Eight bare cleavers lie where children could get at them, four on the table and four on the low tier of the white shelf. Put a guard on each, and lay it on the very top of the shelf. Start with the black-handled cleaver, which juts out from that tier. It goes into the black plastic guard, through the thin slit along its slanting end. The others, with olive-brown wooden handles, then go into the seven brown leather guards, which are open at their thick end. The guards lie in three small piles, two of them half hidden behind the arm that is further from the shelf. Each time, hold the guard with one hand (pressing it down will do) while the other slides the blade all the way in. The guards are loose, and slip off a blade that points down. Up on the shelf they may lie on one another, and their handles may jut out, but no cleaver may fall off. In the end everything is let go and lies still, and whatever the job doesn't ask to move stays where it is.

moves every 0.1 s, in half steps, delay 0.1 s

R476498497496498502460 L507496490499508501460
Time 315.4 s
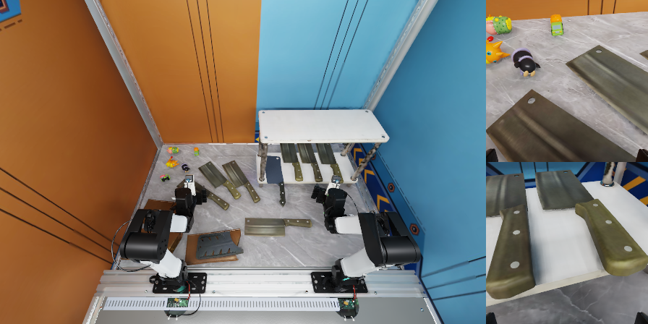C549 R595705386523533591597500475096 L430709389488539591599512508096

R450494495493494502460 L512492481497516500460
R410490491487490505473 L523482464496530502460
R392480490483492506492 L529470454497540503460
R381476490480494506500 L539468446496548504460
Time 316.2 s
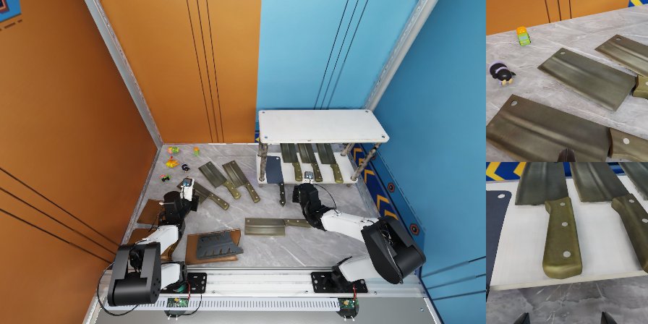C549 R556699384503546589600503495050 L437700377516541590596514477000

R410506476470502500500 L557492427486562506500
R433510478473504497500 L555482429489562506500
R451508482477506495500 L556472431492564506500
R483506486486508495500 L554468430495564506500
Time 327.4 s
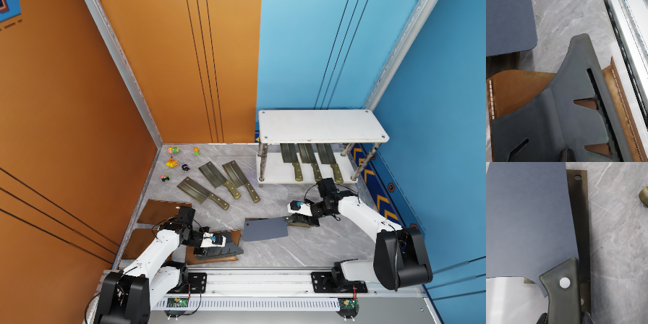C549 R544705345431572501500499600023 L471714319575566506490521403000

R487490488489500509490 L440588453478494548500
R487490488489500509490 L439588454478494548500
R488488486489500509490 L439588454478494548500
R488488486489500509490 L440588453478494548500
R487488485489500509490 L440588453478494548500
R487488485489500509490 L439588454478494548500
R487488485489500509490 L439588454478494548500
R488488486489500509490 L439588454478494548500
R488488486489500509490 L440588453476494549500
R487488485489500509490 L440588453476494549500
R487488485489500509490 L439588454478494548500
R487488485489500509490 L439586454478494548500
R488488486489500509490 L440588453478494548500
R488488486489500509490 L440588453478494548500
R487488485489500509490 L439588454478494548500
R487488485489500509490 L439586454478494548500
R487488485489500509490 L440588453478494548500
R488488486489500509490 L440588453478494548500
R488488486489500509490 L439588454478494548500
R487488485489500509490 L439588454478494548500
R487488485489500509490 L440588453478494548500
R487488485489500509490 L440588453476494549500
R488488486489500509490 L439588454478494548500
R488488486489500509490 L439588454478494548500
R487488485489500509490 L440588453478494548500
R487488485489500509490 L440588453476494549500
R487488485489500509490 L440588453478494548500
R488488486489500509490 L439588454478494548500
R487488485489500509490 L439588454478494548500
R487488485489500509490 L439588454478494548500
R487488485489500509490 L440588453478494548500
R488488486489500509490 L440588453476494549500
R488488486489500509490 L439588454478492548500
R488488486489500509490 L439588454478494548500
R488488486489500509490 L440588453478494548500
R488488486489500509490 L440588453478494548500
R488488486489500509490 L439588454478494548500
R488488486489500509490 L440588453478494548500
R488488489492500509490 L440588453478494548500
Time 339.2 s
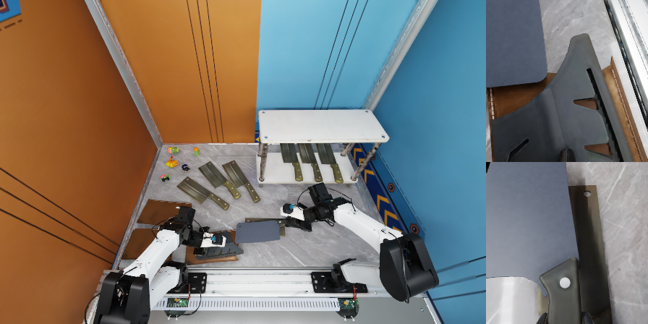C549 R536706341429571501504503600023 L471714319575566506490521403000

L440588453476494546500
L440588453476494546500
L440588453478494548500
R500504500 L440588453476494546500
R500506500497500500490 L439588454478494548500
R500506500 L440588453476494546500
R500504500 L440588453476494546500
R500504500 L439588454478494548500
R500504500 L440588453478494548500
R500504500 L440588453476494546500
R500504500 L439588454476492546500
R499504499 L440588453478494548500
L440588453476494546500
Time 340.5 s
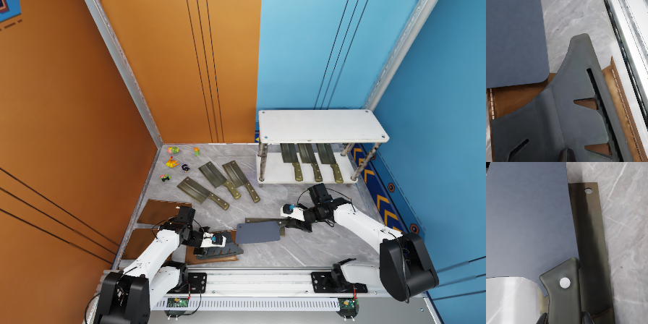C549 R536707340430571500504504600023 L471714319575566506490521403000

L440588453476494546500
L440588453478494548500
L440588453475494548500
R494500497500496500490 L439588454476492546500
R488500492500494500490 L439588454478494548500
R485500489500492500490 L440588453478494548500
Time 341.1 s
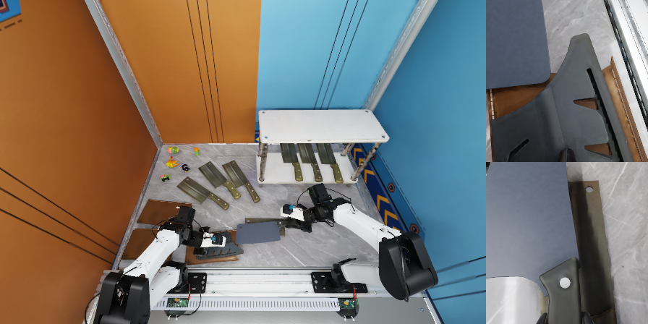C549 R536708340430571499504505600023 L471714319575566506490521403000

R483498486501490501490 L440588453476494546500
R485498486501490501490 L439586454478494548500
R485498486501490501490 L439586454478494548500
R484496485501490501490 L440588453476494546500
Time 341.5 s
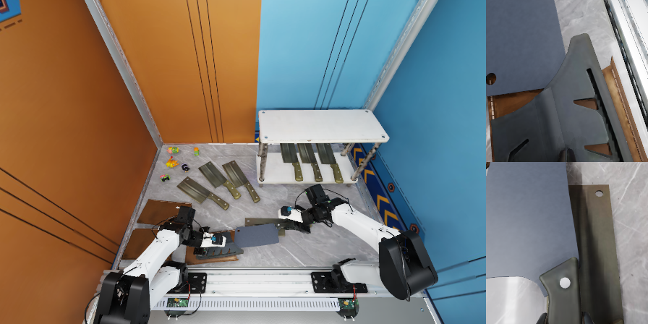C549 R534708339430571497500505600023 L471714319575566506490521403000

R482498481500488500490 L439588454476494546500
R485498481499490501490 L440588453478494548500
R490498485499492501490 L440588453476494546500
R495498487497494500490 L440588453476494546500
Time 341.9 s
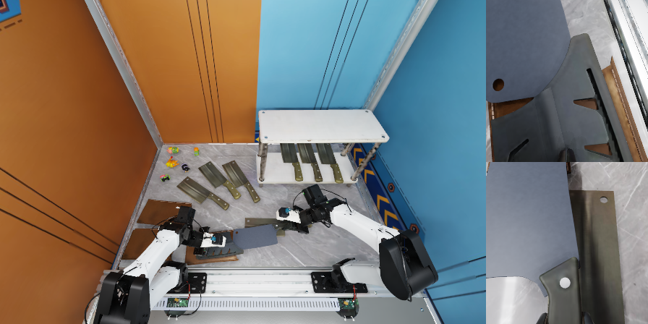C549 R532707338430571496497503600023 L471714319575566506490521403000

R495498487497496500490 L439588454478494548500
R497498489 L440586453476494546500
R497498489 L440588453476494546500
R497498489 L440588453478494548500
R497498489 L440588453476494546500
R497498489 L439588454476492546500
R497498489 L440588453476494546500
R497498489 L440588453476494546500
R498498490 L440588453476494546500
R500498492 L440588453478494548500
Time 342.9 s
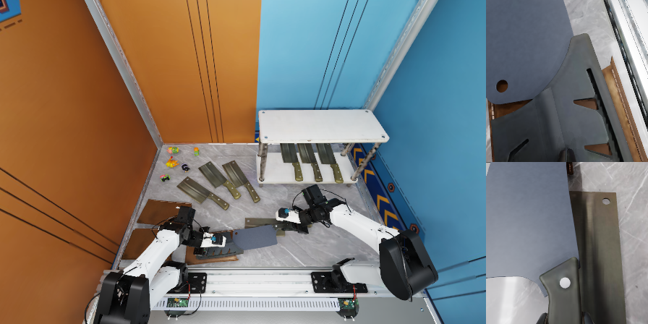C549 R532707337430571495496503600023 L471714319575566506490521403000

R500498492 L440588453475494548500
R500498492 L440588453475494548500
R500498492 L439588454478494548500
R500498492 L439588454478494548500
R500498492 L439588454478494548500
R500498492 L439588454478494548500
R500498492 L439586454478494548500
R500498492 L439588454476492546500
R501498493 L439588454478492548500
R500498494 L440588453478494548500
R500498494 L440588453476494546500
R500498494 L439588454478494548500
R497500489496498502490 L440588453478494548500
R492500485494498503490 L440588453475494548500
R492502482494498503490 L439588454476492546500
R488504481494498503490 L439588454478494548500
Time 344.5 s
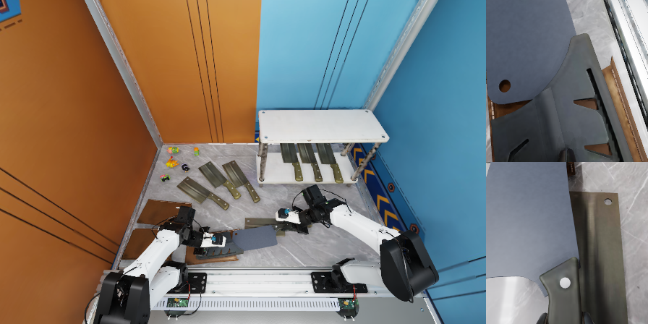C549 R531707336431572495495503600023 L471714319575566506490521403000

R485504481493498504490 L440588453478494548500
R485504484493498504490 L440588453476494546500
R483504486495498506490 L439588454478492548500
R478504488495500506490 L440588453478494548500
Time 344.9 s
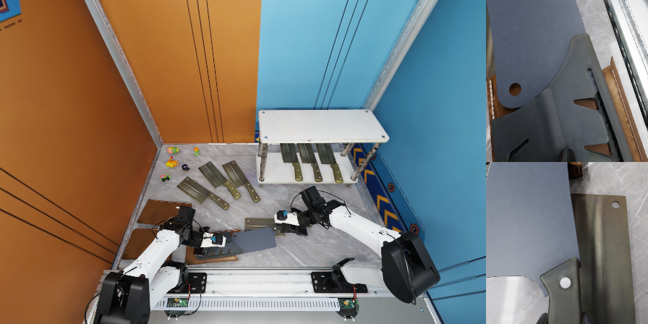C549 R530708335431572494494503600023 L471714319575566506490521403000

R478504488495498506490 L440588453476494546500
R483502489495500506490 L439588454478494548500
R488502492495498506490 L439588454478494548500
R490502490495498506490 L440588453476494546500
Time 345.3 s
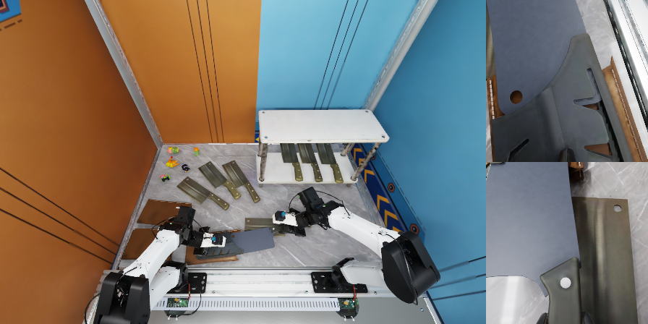C549 R529708335431572494495503600023 L471714319575566506490521403000

R491502492495498506490 L439588454476494546500
R491502492495498506490 L439588454476492546500
R491502492495498506490 L440588453475494548500
R491502492495498506490 L440588453475494548500
R491502492495498506490 L440588453475494548500
R491502492495498506490 L439588454478494548500
R491500492495498506490 L439588454478494548500
R493500493496498504490 L439588454478494548500
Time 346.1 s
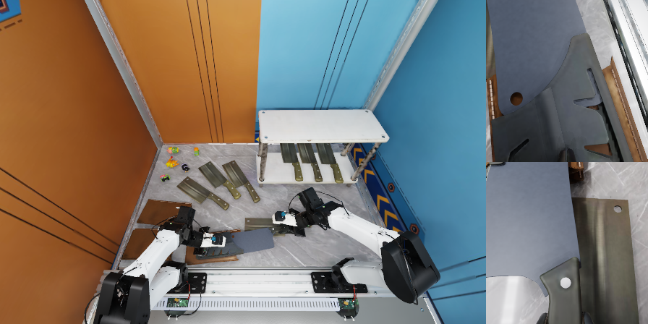C549 R528708334430572494495503600023 L471714319575566506490521403000

R493498493494498503490 L439588454476492546500
R493498493494498503490 L439588454476494546500
R486502495 L440588453476494546500
R477504495 L440588453475494548500
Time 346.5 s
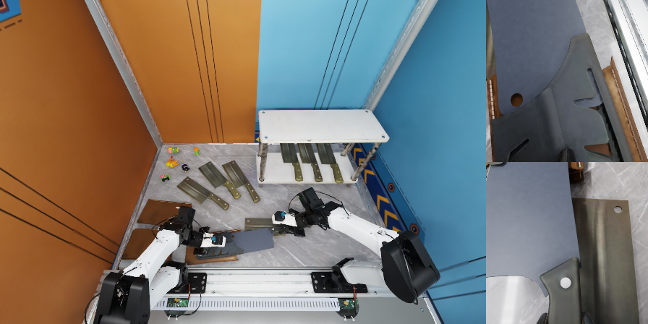C549 R528708334430571494495503600023 L471714319575566506490521403000

R470506494 L440588453476494546500
R464504494 L440588453476494546500
R459506494 L440588453478494548500
R455506496 L440588453478494548500
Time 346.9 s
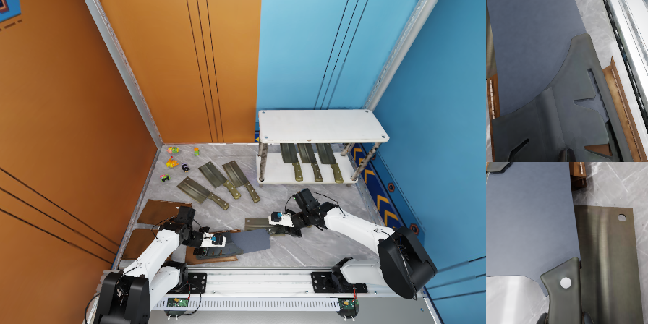C549 R524709334430571493494504600023 L471714319575566506490521403000

R448506498 L439588454478494548500
R439506501 L439588454478494548500
R429506500 L440588453476494546500
R421506500 L440588453476494546500
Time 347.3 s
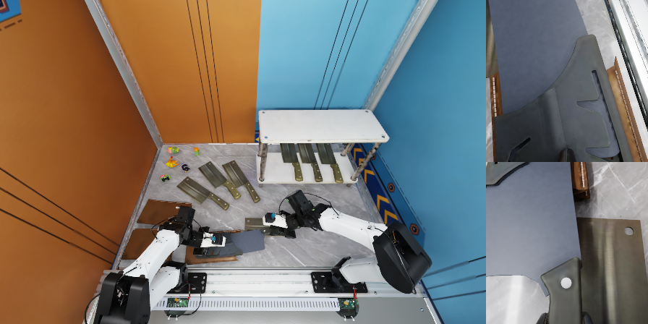C549 R517711333430571492494506600023 L471714319574567507490521403000

R418506500502500504490 L442588454476494546500
R414508499 L443588453476494546500
R419506499504502504490 L443588453476494546500
R421506500504502504490 L443588453476494546500
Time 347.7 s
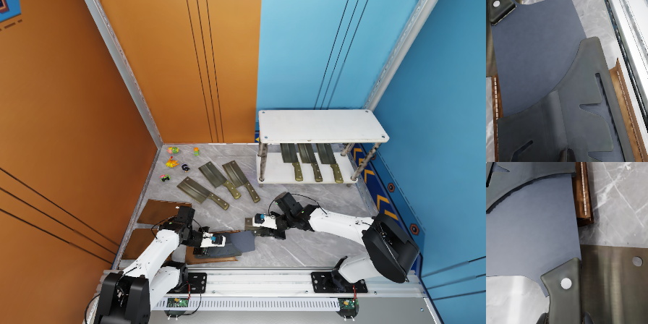C549 R507712332430571491494507600023 L471714319574567506490520403000

R429504503504502504490 L442588454479494546500
R435504505506502505490 L442588454479494546500
R439504506506502505490 L442588454479494546500
R441502508506502505490 L443588455479494546500
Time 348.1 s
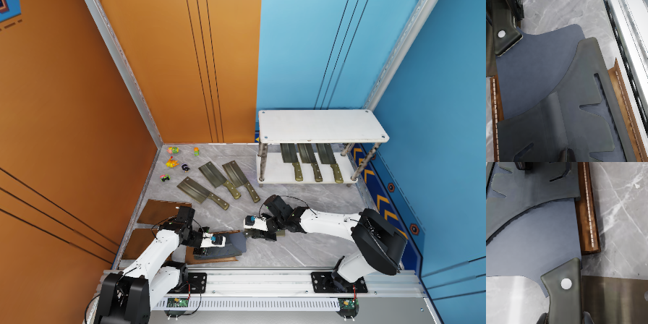C549 R500713331430571491494507600023 L471714319574567506490520403000

R451500509506502505490 L443588455479494546500
R462500511506502505490 L443588455479494546500
R472498512506502505490 L442588457479496546500
R475498512506502505490 L442588457479496546500
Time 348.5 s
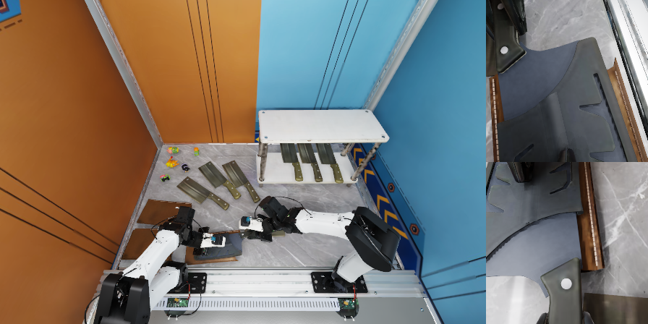C549 R497714330430571491494507600023 L471714319574567506490520402000

R475498512506502505490 L442588457479496546500
R475498512506502505490 L442588457479494546500
R476498514507502504490 L442588457479494546500
R476498514507502504490 L442588457479494546500
R472498512507502504490 L442588457479496546500
R466498513507502504490 L443588455479496546500
R462498511506502505490 L443588455479494546500
R459500511506502505490 L442588457479494546500
R462500511506502505490 L442588457479496546500
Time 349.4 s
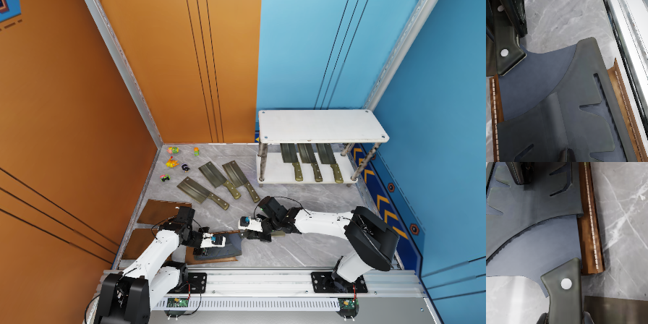C549 R496714330431571491494507600023 L471714319574567506490520402000

R464498513506502505490 L442588457479496546500
R465498511506502505490 L443588455479494546500
R466498513507502507490 L442588457479494546500
R466498513507502507490 L442588457479494546500
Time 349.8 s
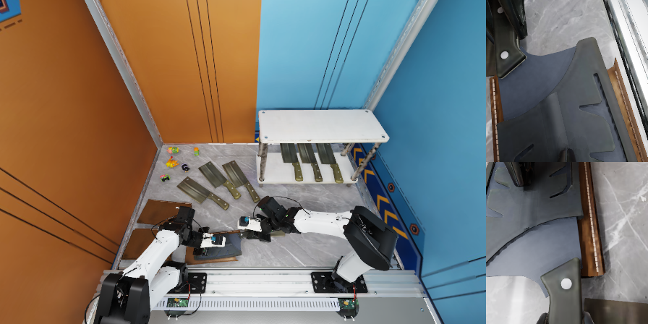C549 R495714330431572491494507600023 L471714319574567506490520402000

R468498511507502507490 L442588457479496546500
R468498511507502507490 L442588457479496546500
R466498513507502507490 L443588455479494546500
R482496508504500504490 L471536478490498523500
R496494504503498503490 L500484500500500500500
R496494504 L500464500
R496496504 L497450500500502503500
R496498510 L501424501507508504500
R498498514508502500490 L504406498510514507500
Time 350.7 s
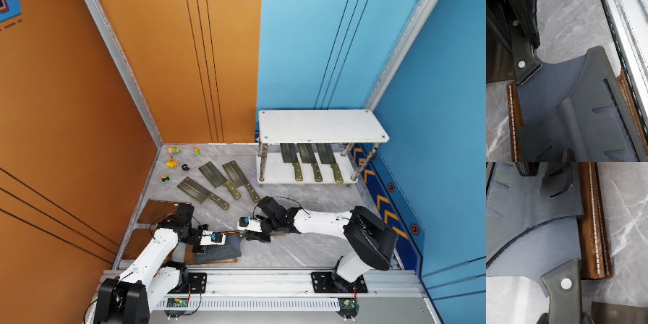C549 R495713328430570487492510599023 L471706320574567507489522403000

R494482521510504510490 L508410494514522508500
R488466524511506521490 L508422494517528511500
R489448541514512535490 L507452493519530512500
R491428560517520546490 L506466497520530511500
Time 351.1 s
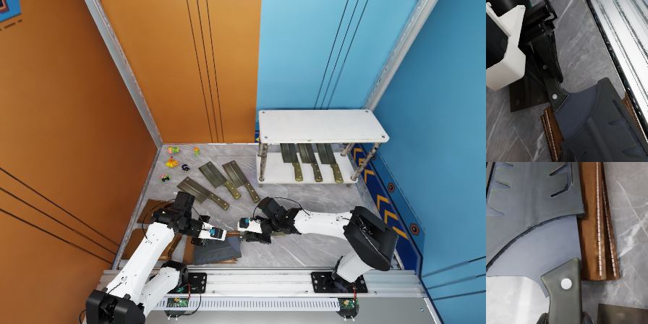C549 R495713326428568485490512599023 L475689321575566505475535410000

R492412588523532549490 L501486501517524511500
R492396621530546553490 L499494504516518509500
R491386642534554551490 L495502506512510508500
R496382654539560550490 L493506504509506508500
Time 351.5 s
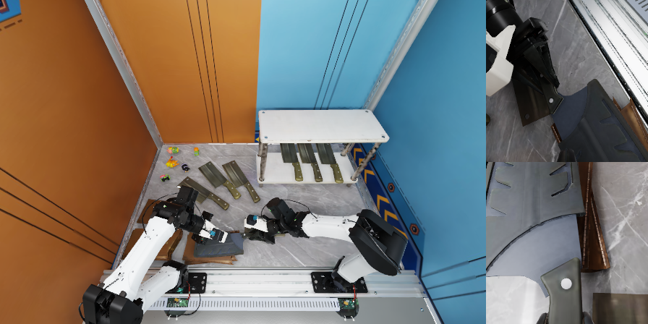C549 R498710332419558493501513599023 L476685320575567500465540415000

R504382660541564544490 L493508507506502508500
R517382664542568539490 L493510507504500507500
R531368660542572537490 L492510509504498507500
R545352657544574535490 L492510509503498506500
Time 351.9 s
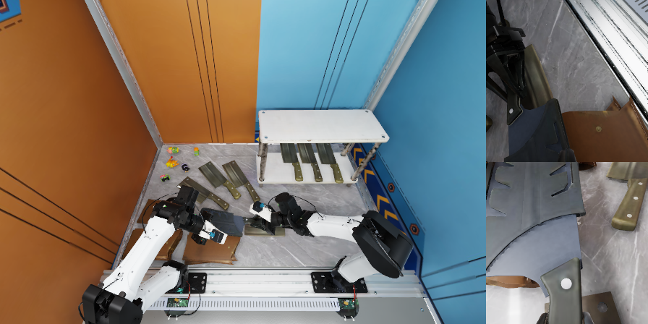C549 R501704345414549514522510597023 L476685320574567500463541417000

R560322641545574537490 L492510509502498507500
R573302628547572535490 L493510507502498507500
R580290602544564535490 L493510507502498507500
R588290582539558531490 L493508510503498506500
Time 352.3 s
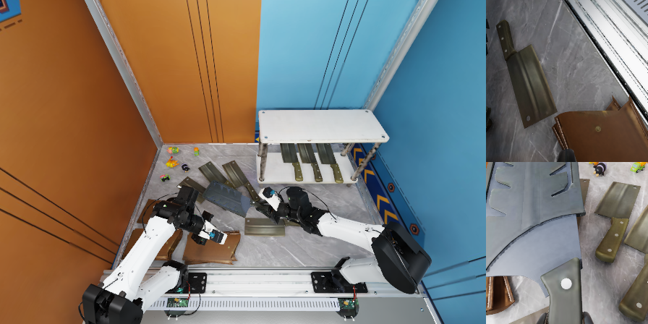C549 R509687355416538538543505590023 L476685320574567500463541417000

R590290567535552527490 L493508510503496506500
R594286557535550524490 L493508510503496506500
R600288554533550523490 L493508510503496506500
R607296550532550521490 L493508510503498506500
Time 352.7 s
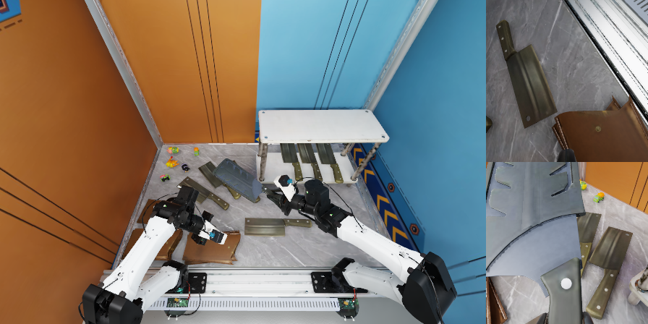C549 R520666358419530550554504584023 L476685320574567499463541417000

R616306551529550516490 L493508510503498506500
R621312549527550515490 L495508509503498506500
R626318546527548512490 L495508509503498506500
R627320542527546509490 L495508509503498506500
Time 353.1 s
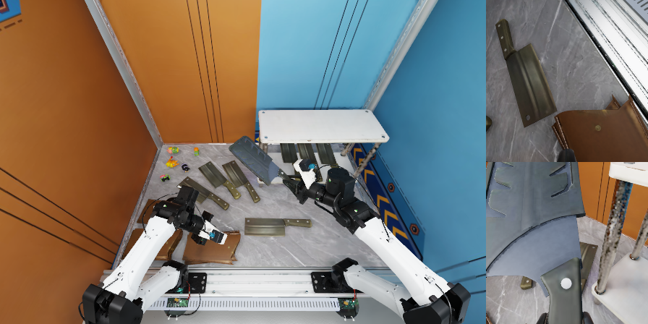C549 R534647362427526563566505575023 L476686320574567500462541417000

R632328540526546508490 L495506509
R633332542526544505490 L495506509
R636350545523544499490 L495506509
R643368546520544494490 L496506507
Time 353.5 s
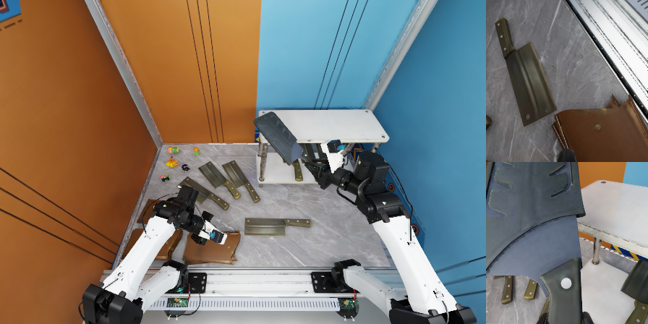C549 R553629367438524574578508562023 L476686320574568500462541417000

R649390543515544490490 L496506507
R653404541515542487490 L496506507
R657424540512540484490 L496506507
R658438538509538481490 L496506507
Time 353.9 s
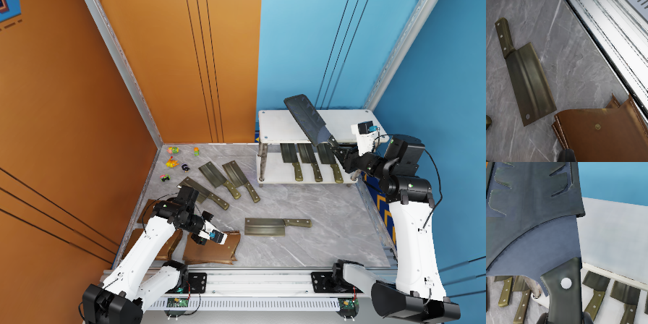C549 R575621374452529583587511547023 L476686320573568500462541417000

R658454538506538479490 L496506507
R658466538503536476490 L496506507
R657480537502534474490 L496504507
R660488537499534472490 L497504506
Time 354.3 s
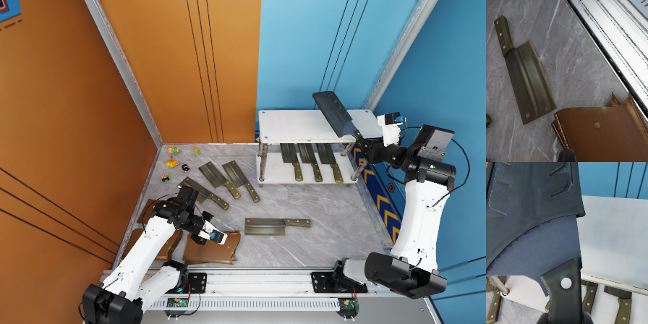C549 R597622380464538585593514533023 L475686320573569500462541417000

R658500538496534472490 L499502504
R658506538492534471490
R647516536490532469490
R640524532488532469490
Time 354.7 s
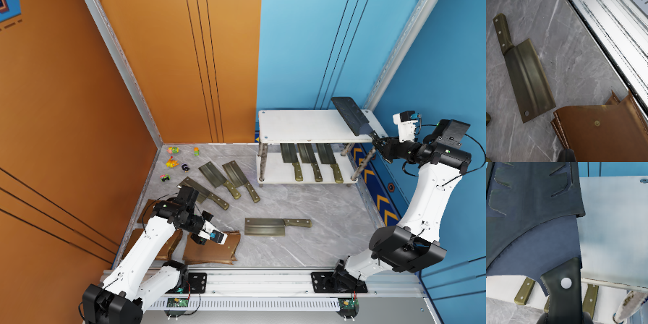C549 R616630386472548583596517522023 L475686321572569501462540417000

R614526524488528469490
R597520519489524468490
R578510513495522468490
R568508509496520469490
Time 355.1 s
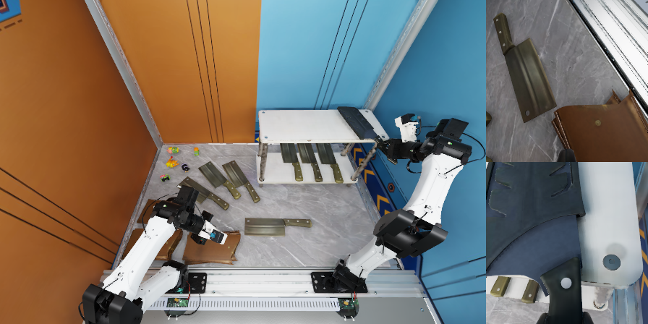C549 R624638389476557579597517517023 L475686321572569501462541417000

R566506512496520472490
R567506513496522472490
R566506517496522475490
R564506522498522476490
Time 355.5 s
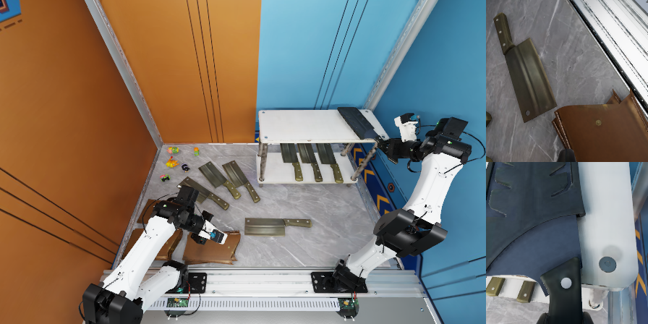C549 R624638389478557579598514517023 L475686321572569501462541417000

R566506520498520476490
R564506516496520477490
R564506513498520479490
R564506510498520479490
